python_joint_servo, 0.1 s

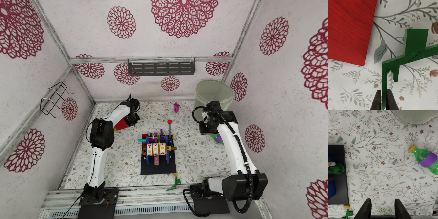R joints 0 76 79 -76 -1 0, 270 -303 234, 31 0 -95, 0 -100 0, 33. L joints -18 137 115 -63 -6 -51, 466 166 44, 13 6 -99, 53 -85 2, 5. Camera -116 -46 884, 65 -3 -76, -4 -100 0
right.servo_j([-0.007, 1.327, 1.383, -1.334, -0.018, 0.005])
right.gripper.move(0.033)
left.servo_j([-0.321, 2.386, 2.008, -1.094, -0.098, -0.888])
left.gripper.move(0.005)

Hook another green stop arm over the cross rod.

right.gripper.move(0.034)
left.servo_j([-0.322, 2.352, 2.006, -1.100, -0.105, -0.887])
left.gripper.move(0.000)
